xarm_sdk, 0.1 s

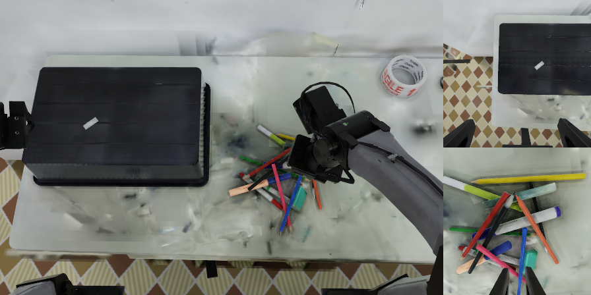R 275 -170 88, 13 9 -99, -31 -94 -13, 19. L 270 354 312, 47 2 -88, 2 -100 -1, 92. Camera 9 -4 877, 37 1 -93, 1 -100 -1
right.set_servo_cartesian([275.2, -170.0, 88.0, -172.8, -5.2, -19.0])
right.set_gripper_position(175)
left.set_servo_cartesian([270.5, 353.7, 311.8, -179.5, -28.1, 0.7])
left.set_gripper_position(850)

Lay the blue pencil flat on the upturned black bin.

right.set_servo_cartesian([277.2, -168.7, 66.3, -174.8, -4.4, -22.4])
right.set_gripper_position(165)
